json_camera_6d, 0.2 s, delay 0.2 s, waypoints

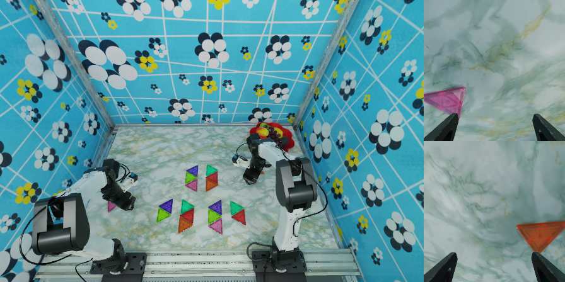R 199 172 956, -1 63 78, 51 -67 54, 84. L -394 281 870, 0 66 75, 91 31 -28, 83. Camera 898, 0 -64 -77
{"right": {"position": [0.199, 0.172, 0.956], "rotation": [-0.862, -0.398, 0.313, 0.506, -0.669, 0.544], "gripper": 0.084}, "left": {"position": [-0.394, 0.281, 0.870], "rotation": [0.422, -0.682, 0.598, 0.907, 0.314, -0.282], "gripper": 0.083}}

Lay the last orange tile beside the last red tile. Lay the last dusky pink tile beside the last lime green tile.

{"right": {"position": [0.223, 0.141, 0.985], "rotation": [-0.989, -0.110, 0.097, 0.147, -0.754, 0.640], "gripper": 0.085}, "left": {"position": [-0.443, 0.270, 0.881], "rotation": [0.592, -0.615, 0.522, 0.806, 0.448, -0.386], "gripper": 0.085}}
